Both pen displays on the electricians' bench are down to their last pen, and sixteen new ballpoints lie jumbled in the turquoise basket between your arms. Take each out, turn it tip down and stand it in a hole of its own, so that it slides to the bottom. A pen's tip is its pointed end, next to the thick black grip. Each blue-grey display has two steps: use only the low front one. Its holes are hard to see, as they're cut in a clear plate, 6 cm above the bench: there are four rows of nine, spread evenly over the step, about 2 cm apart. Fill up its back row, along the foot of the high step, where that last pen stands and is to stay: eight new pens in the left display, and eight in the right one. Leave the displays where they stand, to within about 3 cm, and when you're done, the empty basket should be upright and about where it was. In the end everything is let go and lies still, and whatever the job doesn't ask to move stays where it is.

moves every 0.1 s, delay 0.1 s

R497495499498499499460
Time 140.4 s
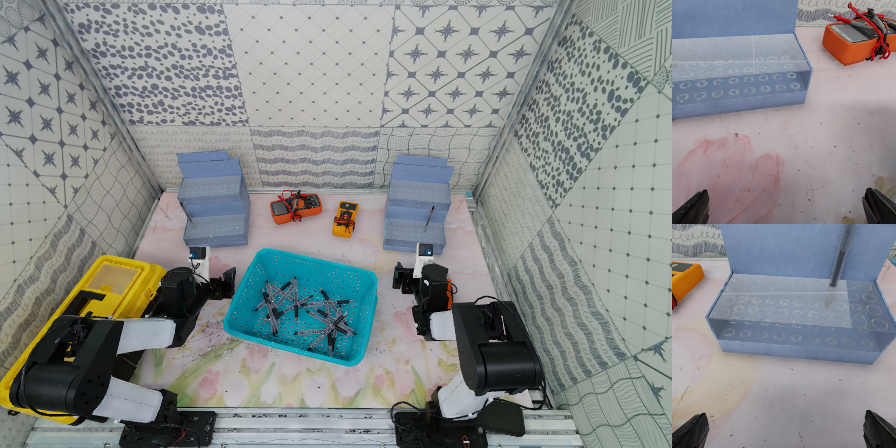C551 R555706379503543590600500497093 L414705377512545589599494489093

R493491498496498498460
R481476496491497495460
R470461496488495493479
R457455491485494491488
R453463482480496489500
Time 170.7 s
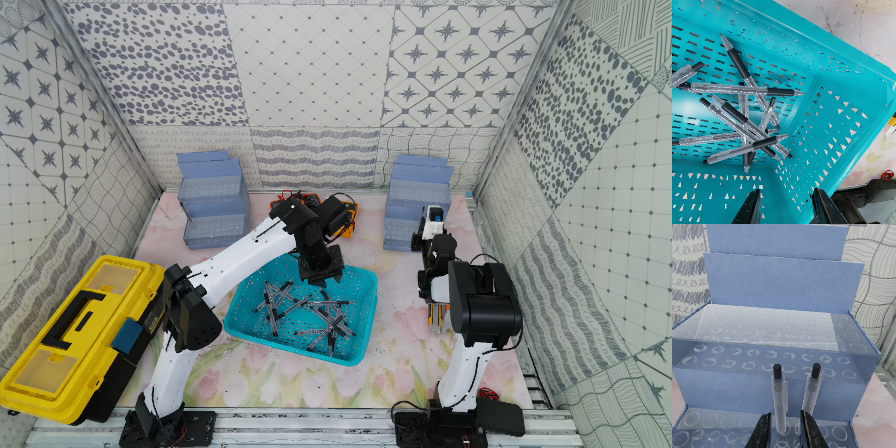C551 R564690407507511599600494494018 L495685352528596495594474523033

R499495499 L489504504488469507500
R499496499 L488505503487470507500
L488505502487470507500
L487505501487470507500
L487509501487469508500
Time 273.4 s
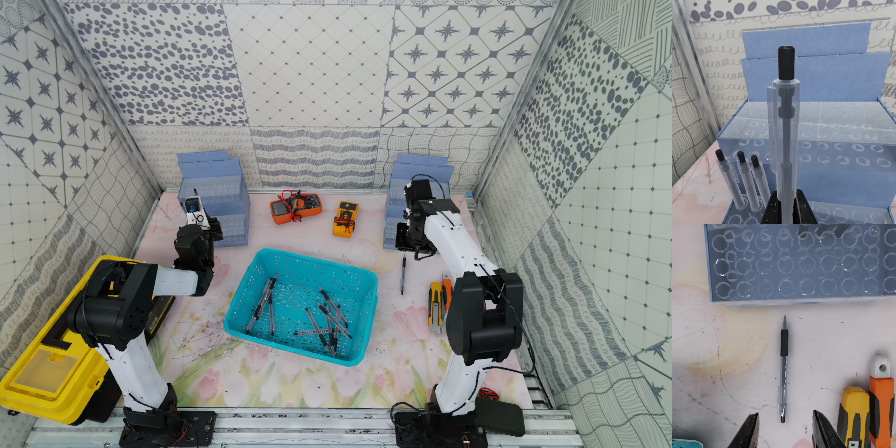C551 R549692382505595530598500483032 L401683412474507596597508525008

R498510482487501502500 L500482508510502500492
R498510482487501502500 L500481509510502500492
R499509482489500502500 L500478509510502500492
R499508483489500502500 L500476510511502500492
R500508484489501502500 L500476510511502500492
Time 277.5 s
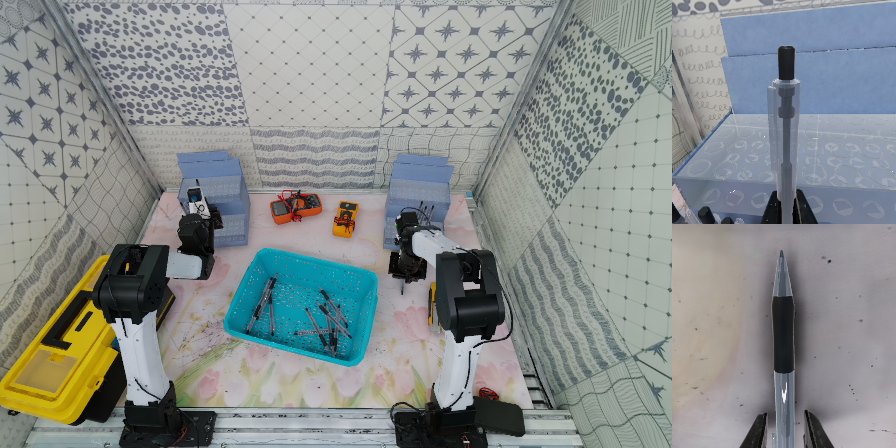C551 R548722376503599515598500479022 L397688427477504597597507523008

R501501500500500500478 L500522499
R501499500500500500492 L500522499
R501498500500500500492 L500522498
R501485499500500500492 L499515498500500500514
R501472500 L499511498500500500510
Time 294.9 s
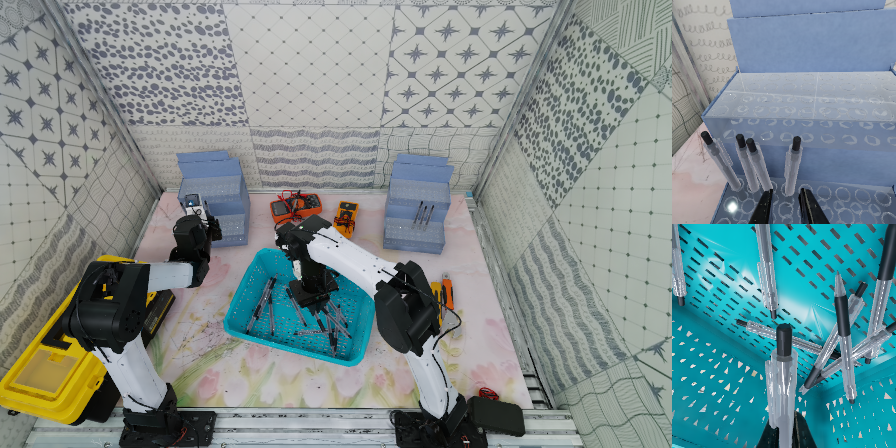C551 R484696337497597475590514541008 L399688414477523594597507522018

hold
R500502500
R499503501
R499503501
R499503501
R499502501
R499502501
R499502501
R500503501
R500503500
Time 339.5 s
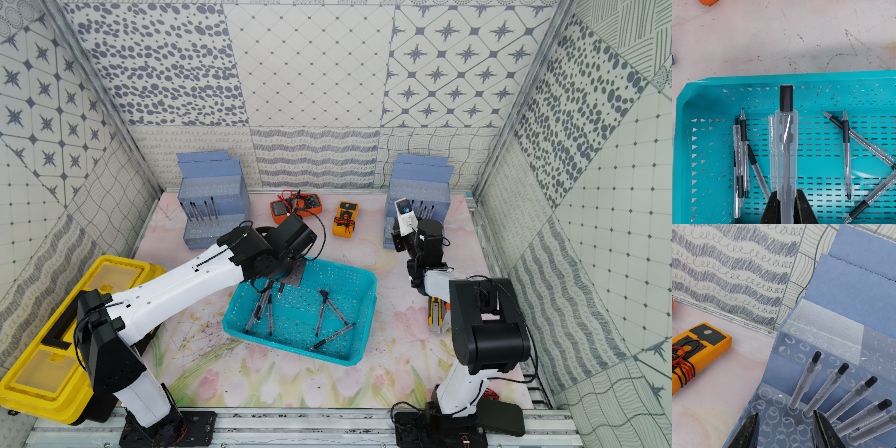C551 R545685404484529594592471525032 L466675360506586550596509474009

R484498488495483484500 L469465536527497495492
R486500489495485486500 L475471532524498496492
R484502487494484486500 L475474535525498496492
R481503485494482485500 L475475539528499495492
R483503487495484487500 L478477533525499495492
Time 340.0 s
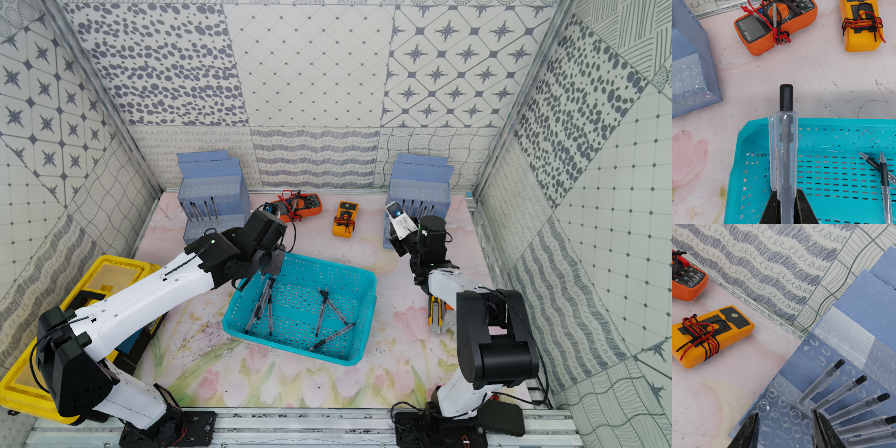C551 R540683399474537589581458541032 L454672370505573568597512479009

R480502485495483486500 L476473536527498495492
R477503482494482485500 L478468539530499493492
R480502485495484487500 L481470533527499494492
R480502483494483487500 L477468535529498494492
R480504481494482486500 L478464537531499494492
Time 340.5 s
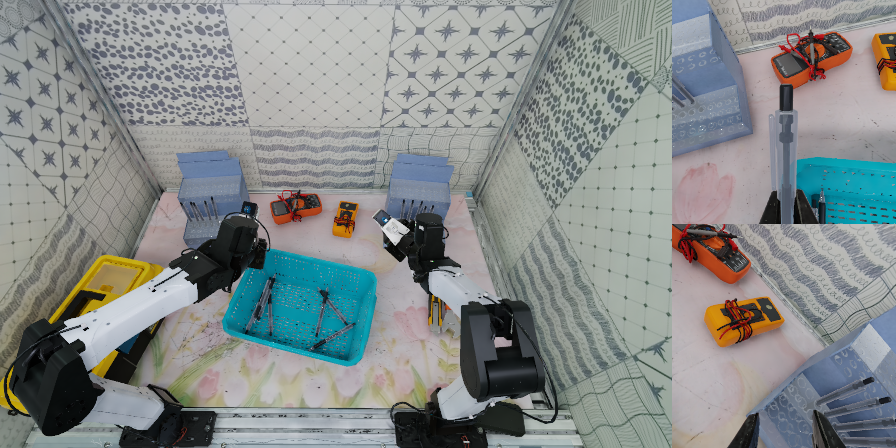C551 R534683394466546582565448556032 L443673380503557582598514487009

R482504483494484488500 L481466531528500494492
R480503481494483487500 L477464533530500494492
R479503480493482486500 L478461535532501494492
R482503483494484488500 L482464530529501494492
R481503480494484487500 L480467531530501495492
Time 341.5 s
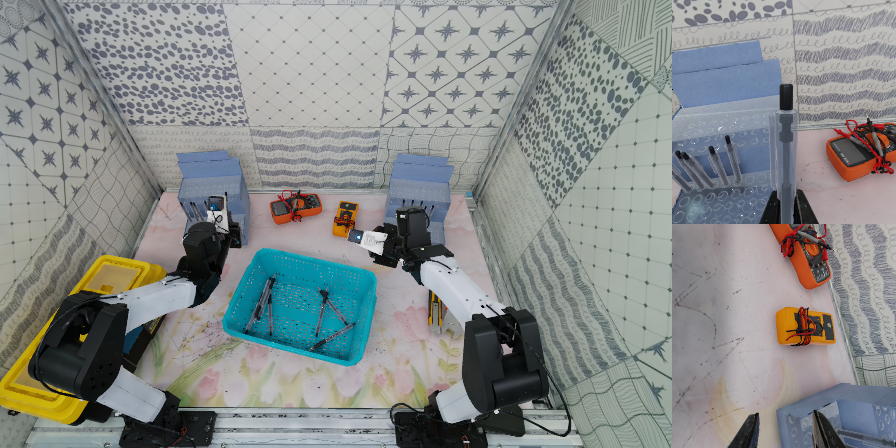C551 R520683382457566562522441578032 L423672403498513599600509501009

R486505479493485485500 L479473520528501498492
R485508476492483483500 L479475519529502498492
R481509473491481481500 L479485521525502499492
R481512471489480479500 L478492520520502500492
R483516471488480478500 L486486518519503500492
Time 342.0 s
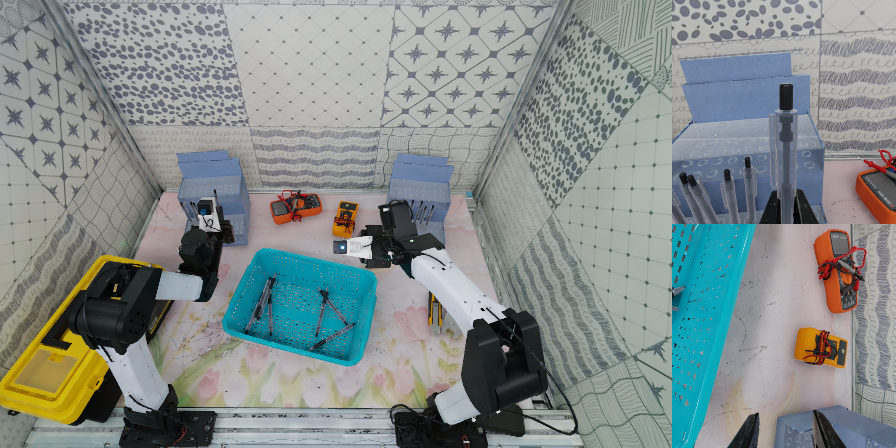C551 R511680375457575551494441581032 L413681412494499600600507506009

R485519469487480477500 L492484517518504500492
R486519468487480476500 L497484513515504501492
R487518468487480476500 L499484510513504501492
R488517468488480476500 L500478506512503501492
R489516468488480476500 L500475504511503501492
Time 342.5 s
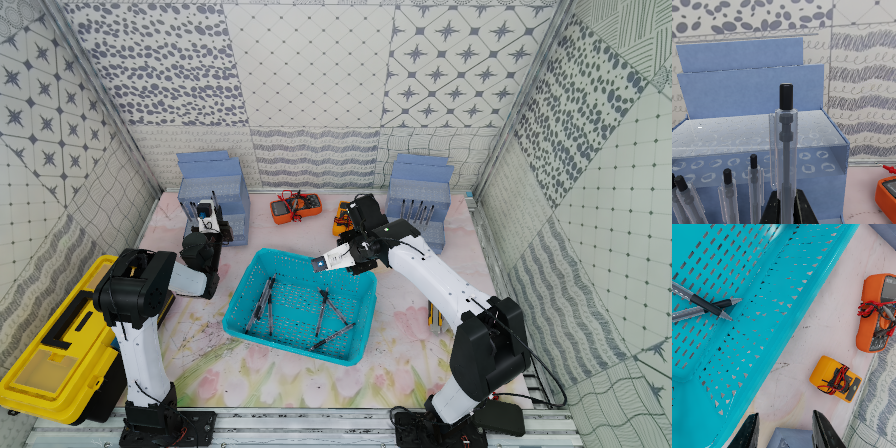C551 R501680367466587535461453579032 L411685417496492600600506504009

R490516468488480475500 L499475501510502501492
R491515469488481475500 L498477501509502501492
R494516470487481475500 L498478501509502501492
R497515471487481474500 L498478501509502501492
R500518473487480474500 L498481500508501501492
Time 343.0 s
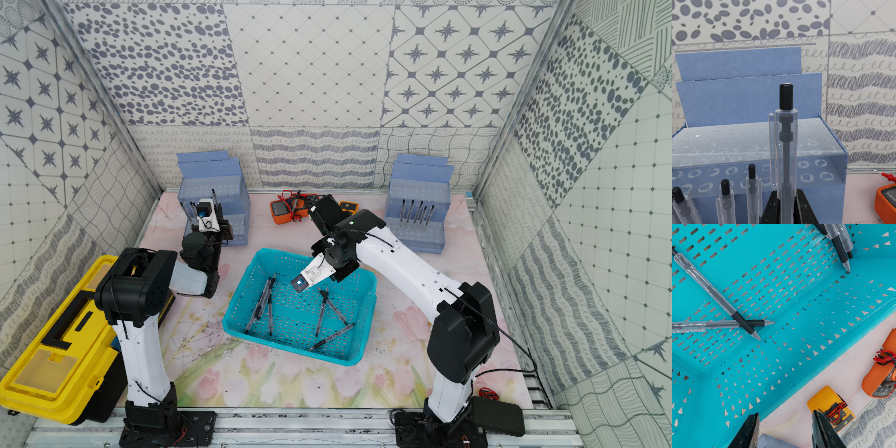C551 R491681360480595524434470568032 L411682418497488599600505504009

R502522473487480473500 L500487500505501501492
R507528476487481474500 L501494500
R510529479488483476500 L501497500
R512527483489485478500
R512519486491489483500
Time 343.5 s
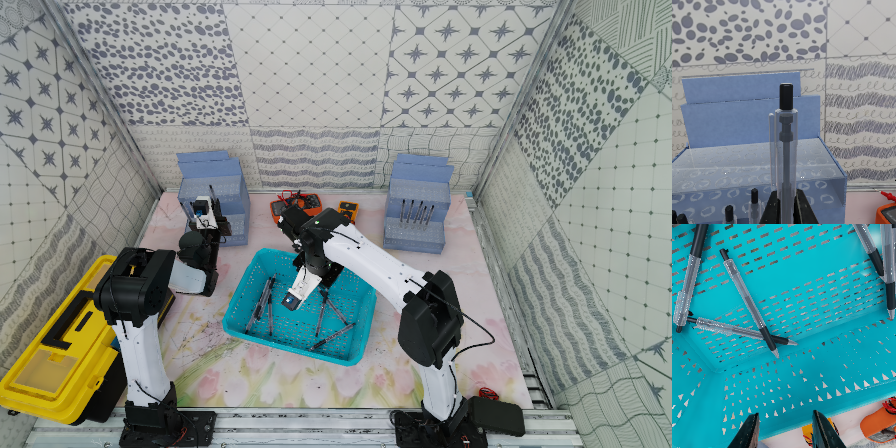C551 R488687355499599514416491554032 L411678418498483599600506503009

R511517488491491486500
R512516489491491487500
R511517490491491486500
R510519489491491486500
R510519488491491486500
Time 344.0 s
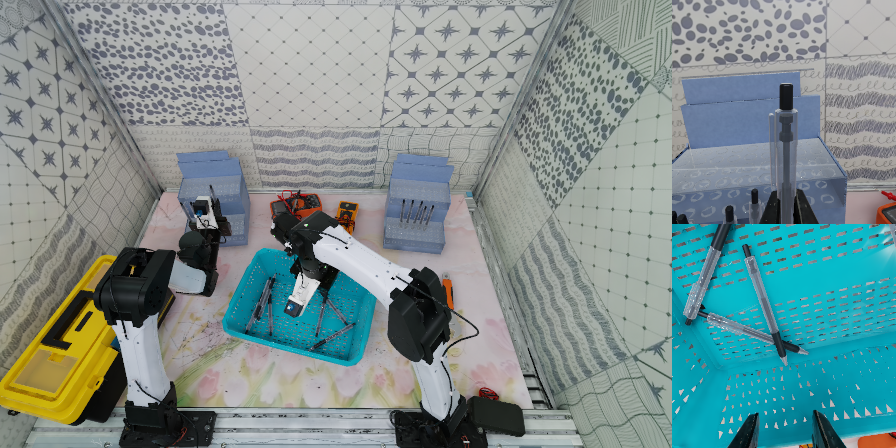C551 R487690354506599512411500546032 L411678418498483599600506503009

R511515488492493488500
R511513490492494489500
R511512490492495489500
R511512490492496489500
R511512489492496490500
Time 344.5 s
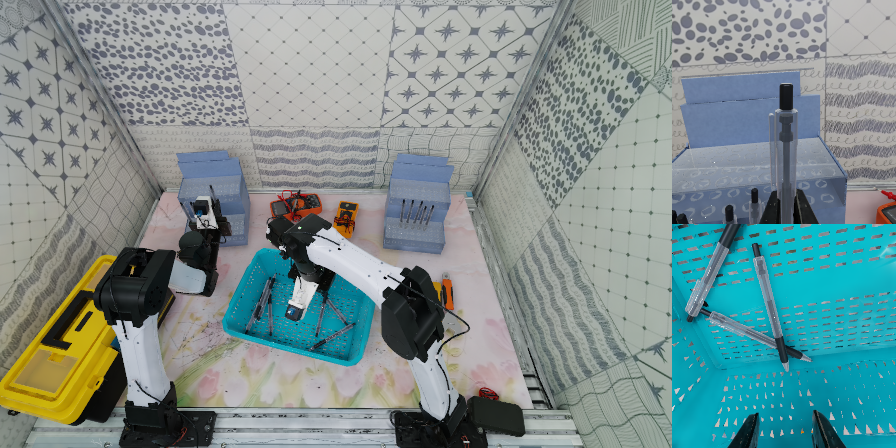C551 R487692354510599512409504541032 L411678418498483599600506503009

R512510489492497491500
R512509490492498492500
R512509490492498492500
R512509490492498492500
R511508490493498492500
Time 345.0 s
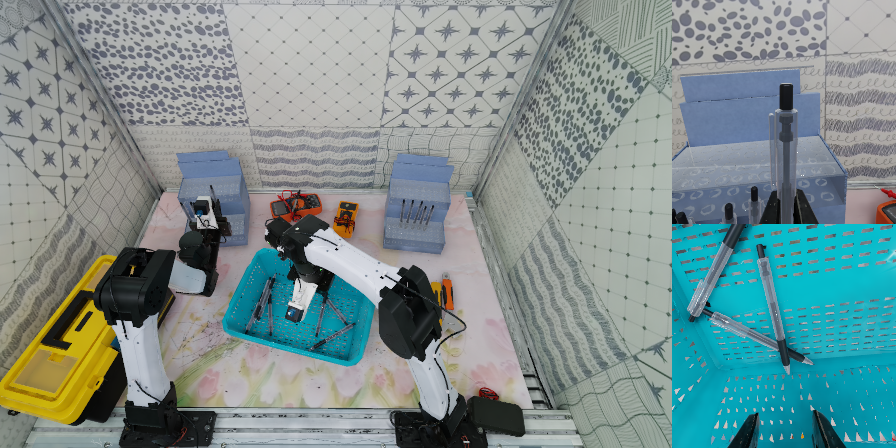C551 R488694353513599510408508539032 L411679418498484599600506503009

R509505492494499494500
R507501494496500496500
R504499496
R502499498
hold
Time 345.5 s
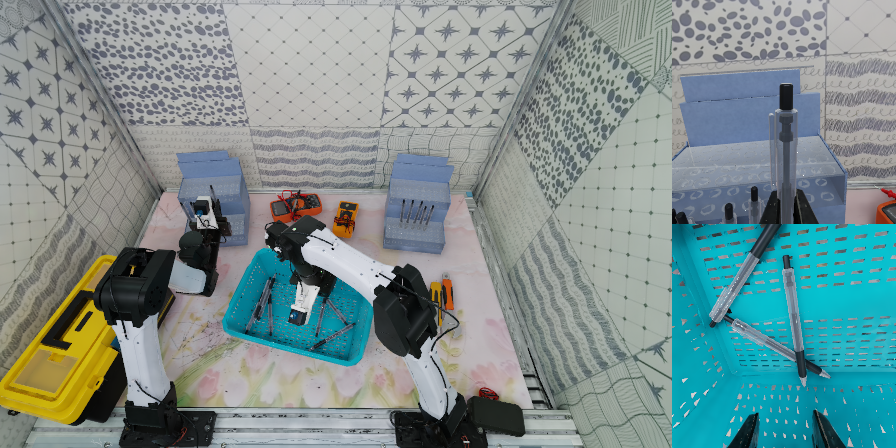C551 R490695351518598505409515538032 L411679418498484599600506503009

hold
hold
hold
hold
hold
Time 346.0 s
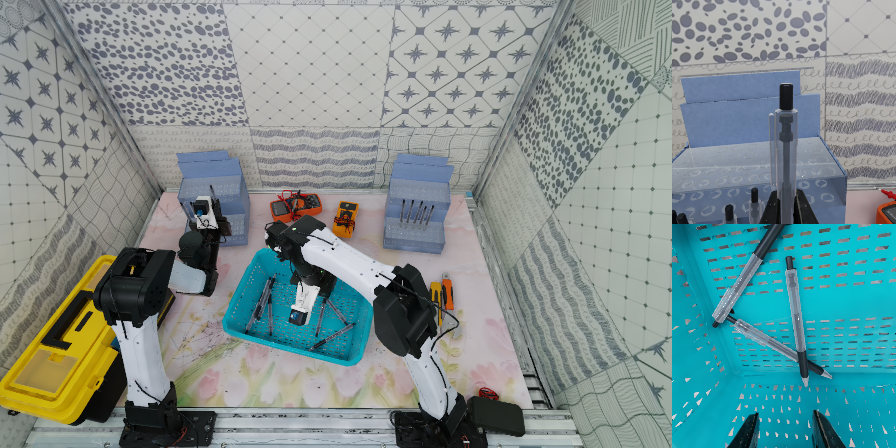C551 R490695351518598505409515538032 L411678418498484599600506503009

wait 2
R498500500502500504491 L499501505
R498500500503500506491 L497502509
R497503499505500511495 L496503519499500500492
R494499500507500516500 L494506527498499500492
R491507502507499516500 L496517525496500500492
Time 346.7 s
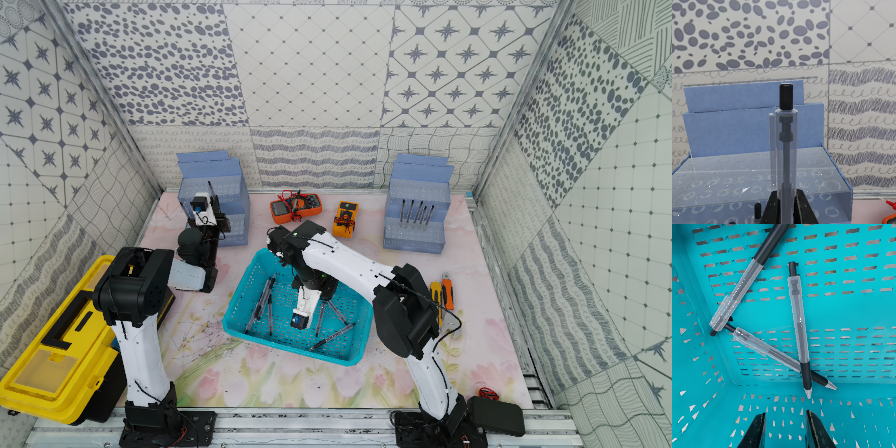C551 R491699349516599505408513538024 L409673422497480598600506504009

R489519506507497514500 L499531520493501500492
R490527507505496510500 L500537514492501500492
R491529507504496508500 L499534510494501500492
R490524509504496508500 L497529507496501500492
R491516508504497507500 L495523505497501500492
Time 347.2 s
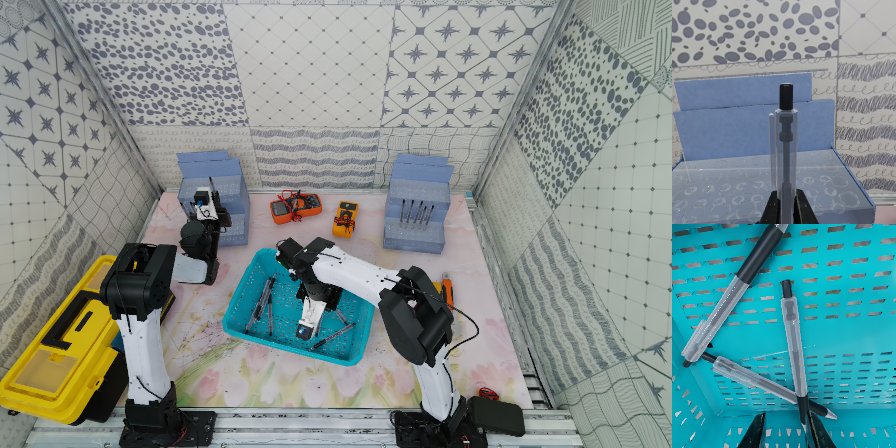C551 R490709349509599509407505536024 L408679426496484599600506505009

R493510507503498505500 L495517503
R494511505502499504500 L497513503
R496515503501499503500 L501512503
R498515501 L502512503
R499513501 L503512503
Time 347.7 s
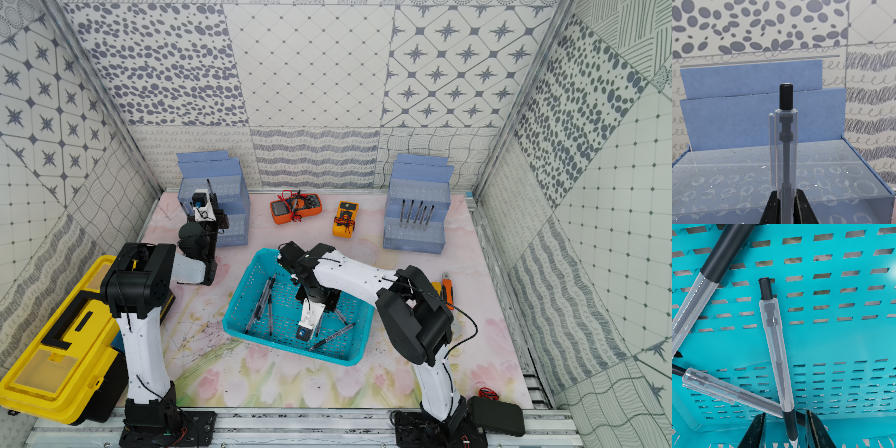C551 R489713350506599511406502535024 L406681426495485599600507506009

R498507501 L503512503
R498505501 L503513503
R499504500 L502515502
R500505500 L501514502
R500510500 L500513501
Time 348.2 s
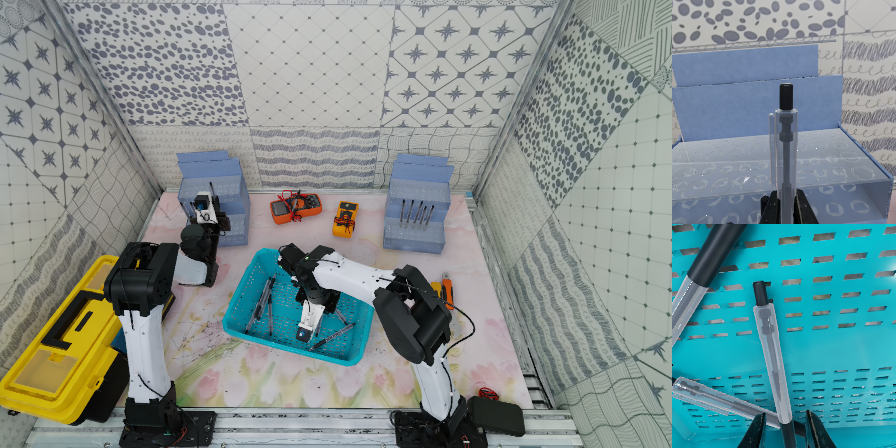C551 R489714350505599511406501534024 L407686427497487599600507504009

R500515500 L500514501
R499514500 L500515500
R498513501 L500517500
R498506502 L499511500502500500514
R498503502 L500507500501501500509
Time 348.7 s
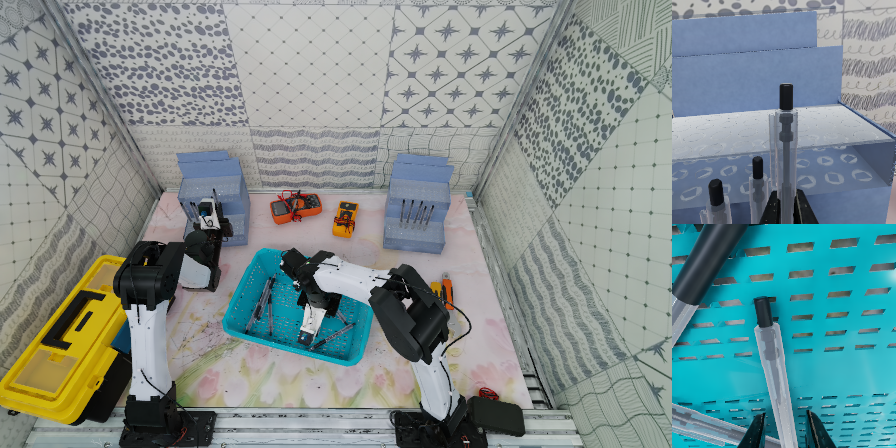C551 R489719350505599511406501534024 L407692427497487599600507504010

R499501501501500501476 L499503500501500500507
R500501500500500501476
R500500500500500500491
R501500499500500500492
R501500499500500500492 L500502500
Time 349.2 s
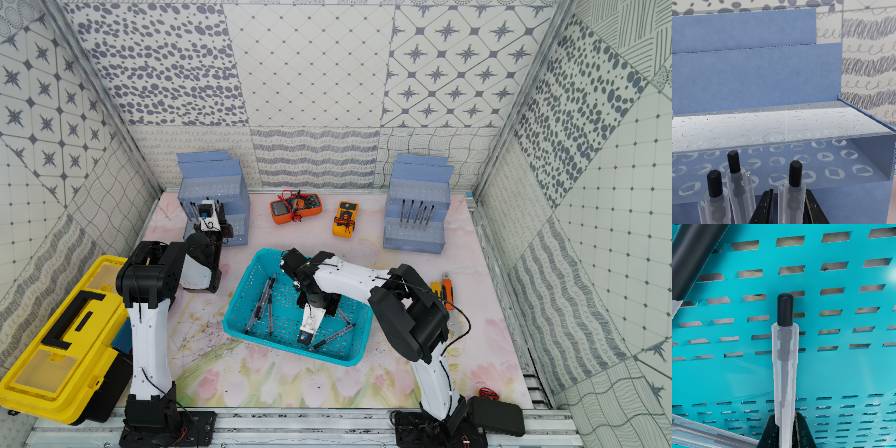C551 R489719350503599512406499534008 L407693427498485599600507503018

R501500499500500500492 L500502500
R501499499 L500501497
R501498499 L500501495
R501486499 L500499484498500499500
R501475499 L501498473495500499500
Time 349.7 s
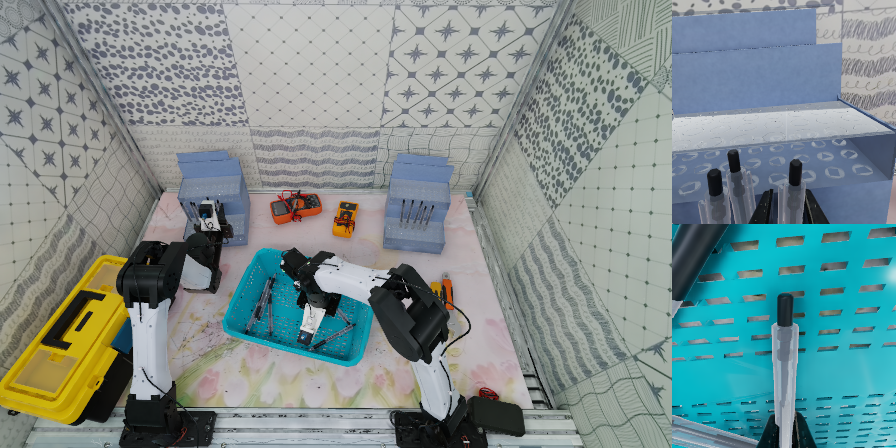C551 R489719350503599511406499534008 L407693426498486599600507503018

R501460499 L501490468490500499500
R499450501501501500492 L501471473491500499500
R498446502 L501464479491500499500
R500457499 L501478486492499499500
R503464497501502500492 L501500489490499499500
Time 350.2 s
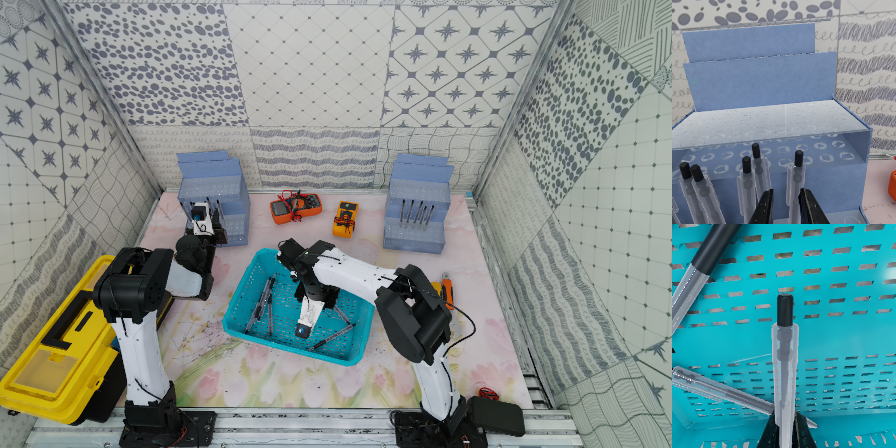C551 R488709351504599511406500534008 L406684417498493600600507503018

R504469497500503500492 L502513492489500499500
R502468499501504501492 L503512492490500499500
R500468500502504501492 L503502493494500499500
R500470499502503501492 L502495493497500499500
R500472499502503502492 L502493493497500500500
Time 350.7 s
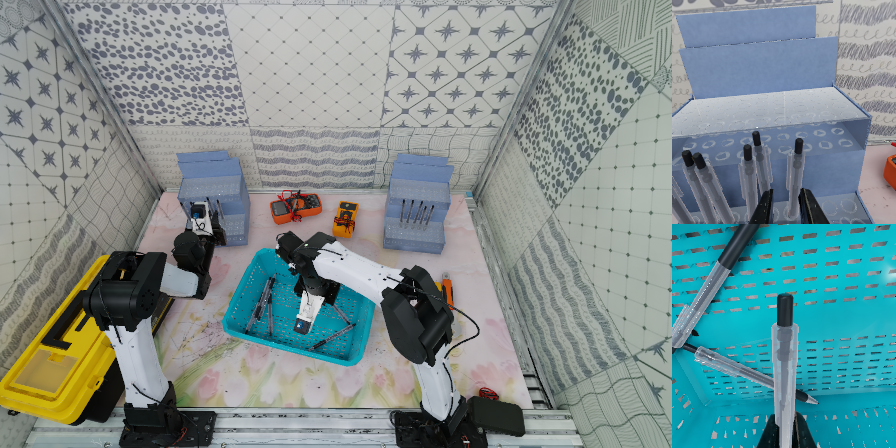C551 R489703351505599509407502536008 L406689416498502600600507502018

R501473500502503502492 L502494492
R500475500502502502492 L502494493
R499474500503502502492 L502495493
R499475500503502502492 L502496494
R499477500503502502492 L502496494
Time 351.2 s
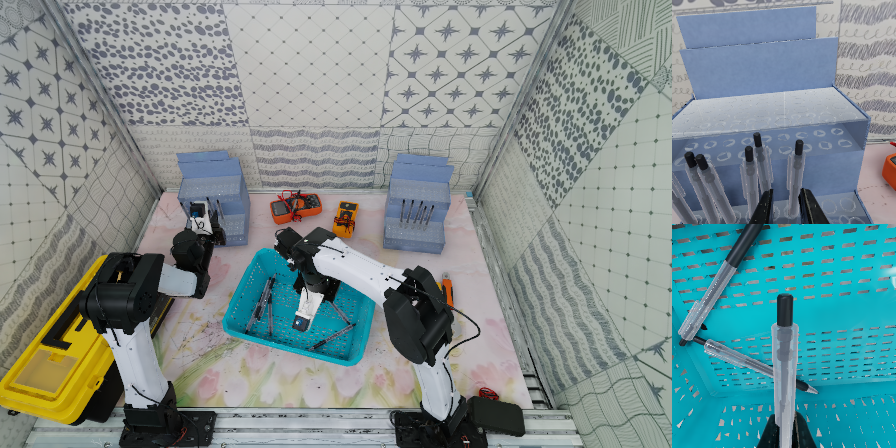C551 R489700350506599508407503537008 L406688415498504600600507502018

R500479501503502502492 L502495494
R499481501503501502492 L502495495
R499481501503501502492 L502496497
R499481501503501502492 L502500499
R499481502503501503492 L501502499
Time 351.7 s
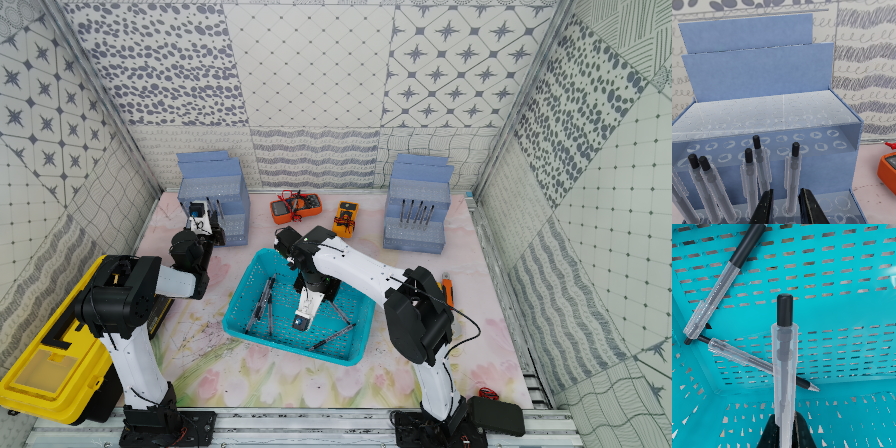C551 R489699350506599508408503538008 L407687414498504600600507501018

R499484502503501502492
R500489501
R500496500
hold
R500502500
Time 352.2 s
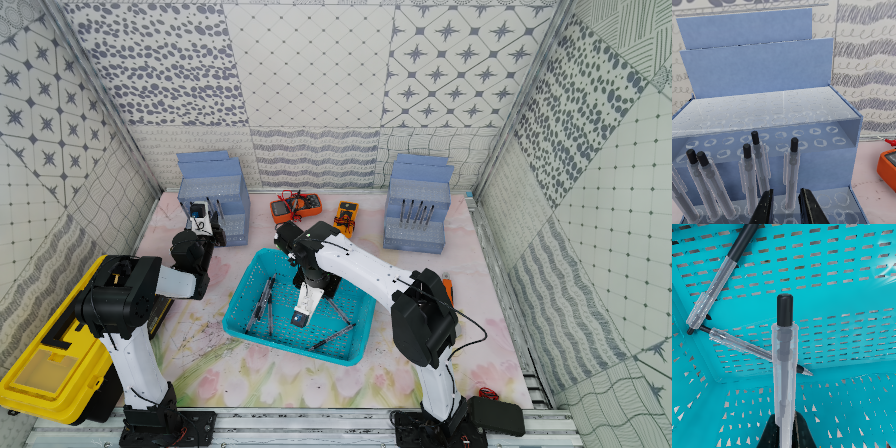C551 R489695351504599511408500539008 L407687414498505600600507501018

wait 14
R500498500500502503492
R500495501501504505493
R502484503502509510492
R503472505504514516493
R505461508505517521492 L500500500500500500515
R506458512505519524493 L500500500500500500515
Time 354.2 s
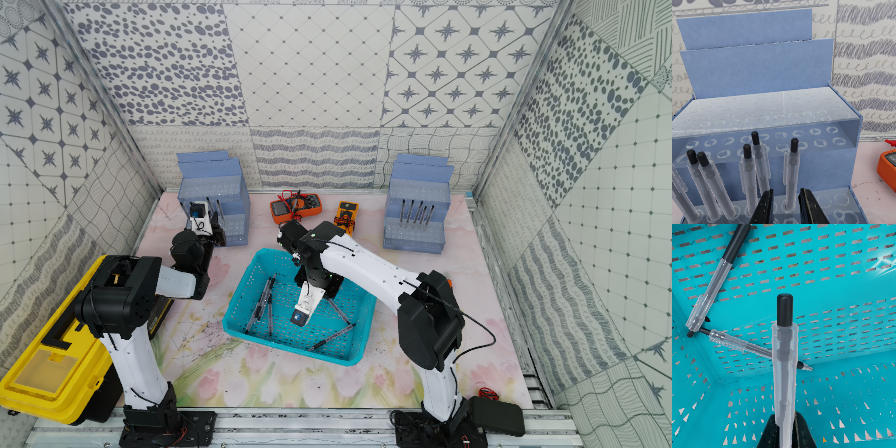C551 R490690351496599514412490547008 L407687414498505600600507501025

R508465515504519524492 L502499499497501500508
R508472516503519524492 L504498497494503501500
R509481519503519524493 L508498493489506503500
R509485522504518525493 L512501489485508504500
R510488525505518526492 L520507484481511505500
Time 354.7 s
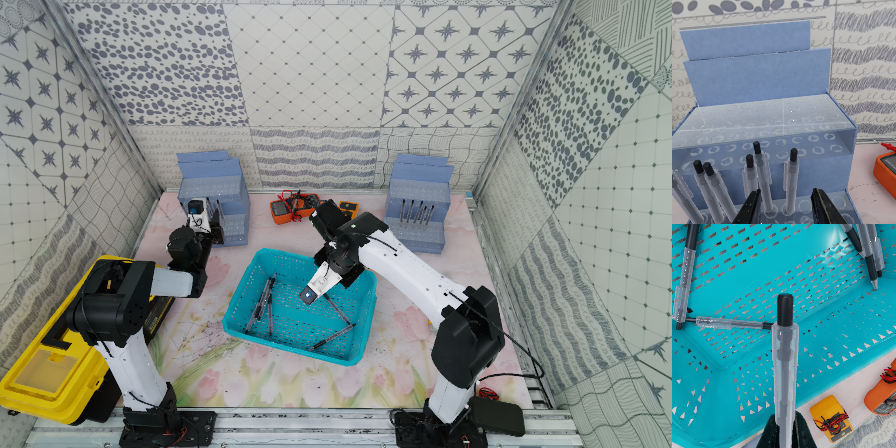C551 R498681356478595522432469566008 L408682412500508600600508499032

R509488528506518527493 L525513479478512506500
R508487530507517528493 L532518474475513507500
R508486531508517528493 L534521470474513507500
R507484531508516528493 L536523467474512507500
R507482531509516527493 L535522466475511507500
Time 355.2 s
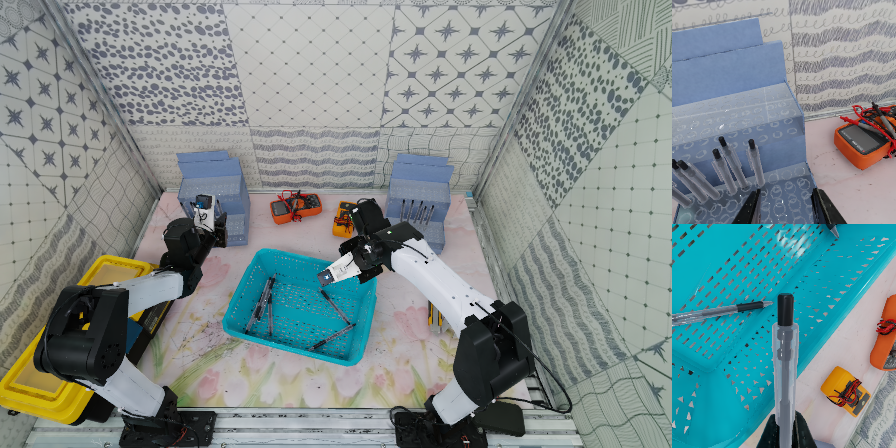C551 R507683364462586533460452578008 L419679403512528595598512484032

R501481525509511522493 L525521474480508506500
R502481525509511522493 L523517475481507506500
R505481526509512523493 L523513474482507506500
R506482523508511520493 L520508479485506505500
R507481525509512520493 L521505476486507506500
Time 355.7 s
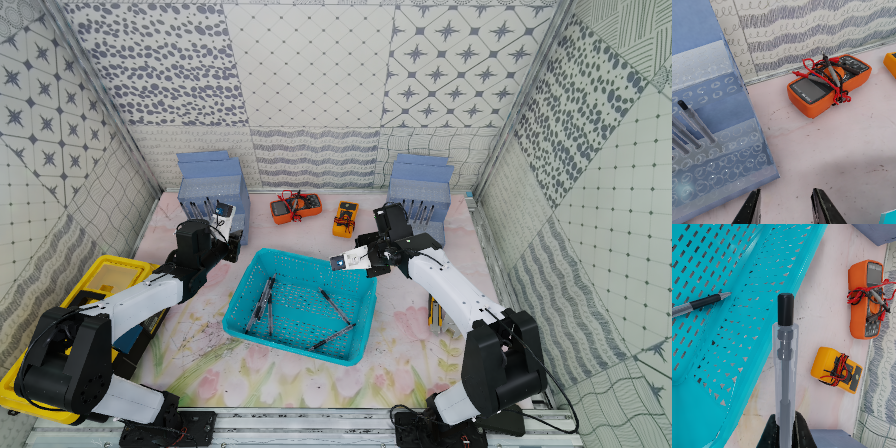C551 R512684372453576545485443581008 L431683391522547585594513469032

R507479526510512522493 L522507474484506506500
R506480523509510519493 L519507478486505506500
R509479525509511520493 L521506476485506506500
R509477527510512521493 L521507473484506506500
R508479522509510519493 L517506477486505505500
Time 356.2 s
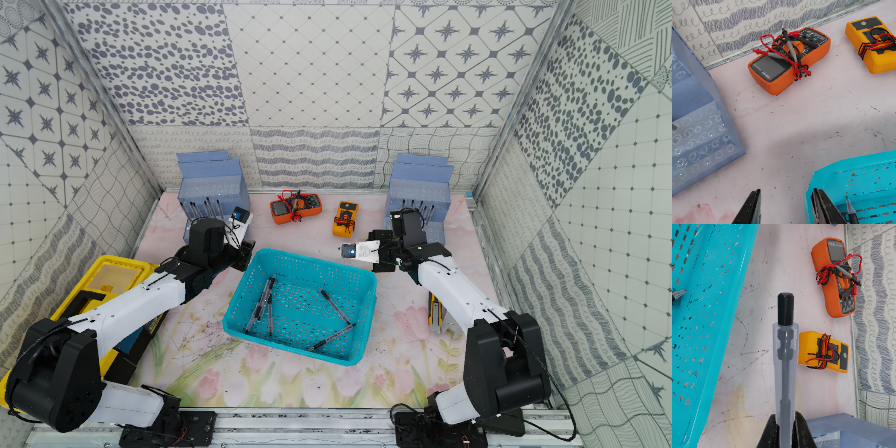C551 R517684378449565556509439579008 L441683383526560575590513458032

R510479524510512520493 L519505474485505505500
R511477526511513521493 L520505472484504505500
R509478523510510518493 L518504476486503504500
R512477525511511519493 L520506473485504505500
R513477527511512520493 L519509471483504506500
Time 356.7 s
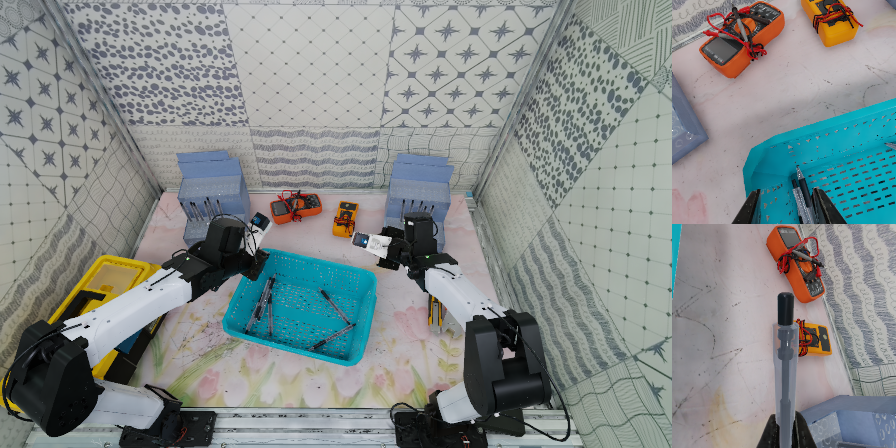C551 R522682384449553568532439572008 L451682373530571564585511448032

R511483522509510518493 L516509476485503506500
R513484524509512518493 L519511474484504506500
R514483526510513520493 L519516471481504508500
R513484523509511517493 L516514475484503507500
R517484525509513518493 L518513473483504507500
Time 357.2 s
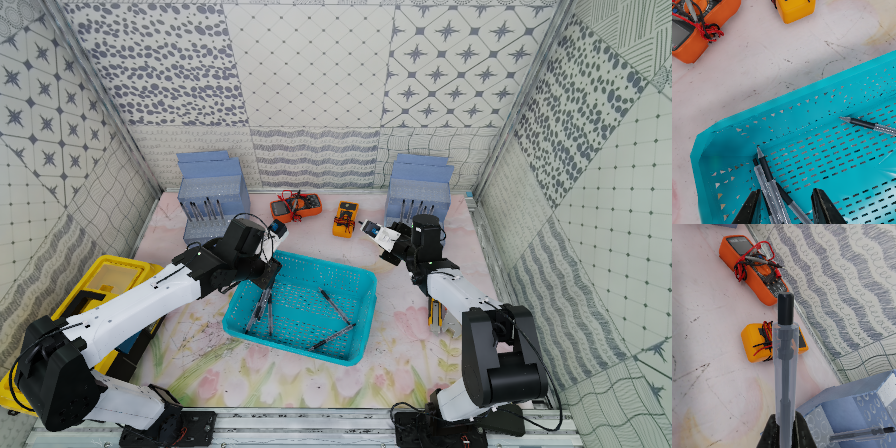C551 R527682391452541577554444563008 L462682363532580551579507439032

R520482526510515518493 L519513470482504507500
R517483523510513516493 L517512475484504507500
R520484523510514517493 L519512472483504507500
R521482524510515518493 L519513469481505508500
R519482521510513515493 L517511473483504507500
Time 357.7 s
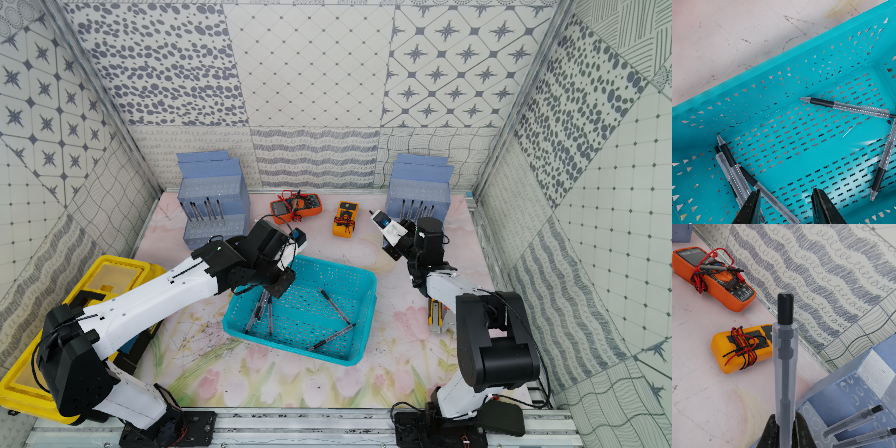C551 R532682398458530586572453551008 L470682354530588537574503433032

R520482521510514517493 L519512469482505507500
R521481521510516518493 L519513466481505508500
R519483518510514516493 L516512471483504507500
R520484517510516517493 L518515469482505507500
R521482517511517519493 L518518467480506509500
